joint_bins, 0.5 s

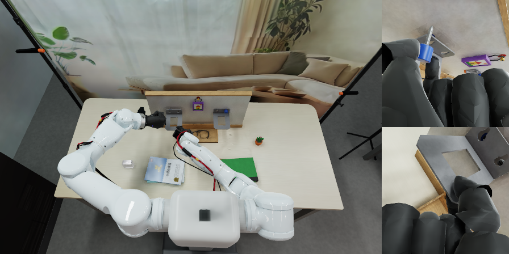R joints -60 -96 39 -78 79 6 -77, 535 119 172, 95 31 1, -1 -1 100, 1, tips 2 -147 181, 1 -156 182, -20 -127 109, -5 -129 101, 11 -124 92. L joints 12 -30 5 -83 123 -2 47, 560 224 244, 75 0 -66, 0 -100 0, 15, tips -19 126 187, -23 150 182, -34 122 110, -15 126 104, -3 128 97. Camera -146 24 1277, 52 2 -85, 1 -100 -2

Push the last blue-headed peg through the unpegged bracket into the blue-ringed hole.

129 124 134 135 124 133 133 0 128 128 128 128 128 128 128 128 128 128 128 128 128 128 128 128 128 128 128 128 128 128 0 128 128 128 128 128 128 128 128 128 128 128 128 128 128 128
